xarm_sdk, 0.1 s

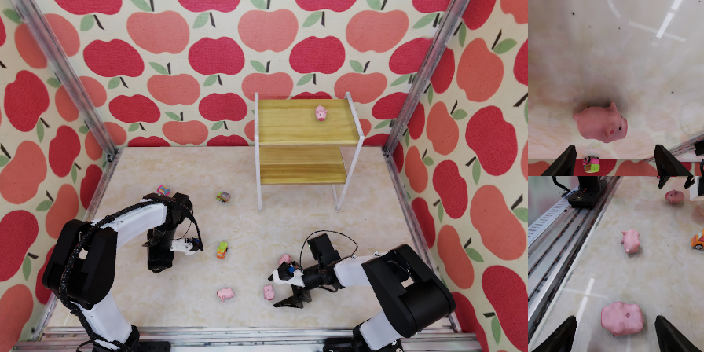R 153 -78 40, -17 88 -45, 99 17 -4, 73. L 251 280 48, -14 37 -92, -96 -26 4, 71. Camera -110 -40 890, 63 -1 -78, -2 -100 0
right.set_servo_cartesian([152.9, -78.1, 40.4, -175.3, -63.4, 95.4])
right.set_gripper_position(667)
left.set_servo_cartesian([250.8, 279.5, 48.1, 177.6, 23.2, -75.9])
left.set_gripper_position(653)

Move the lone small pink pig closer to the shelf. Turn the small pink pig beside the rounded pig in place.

right.set_servo_cartesian([158.7, -63.2, 20.1, -178.4, -63.3, 97.1])
right.set_gripper_position(610)
left.set_servo_cartesian([261.4, 279.7, 23.0, 179.5, 22.2, -81.2])
left.set_gripper_position(608)
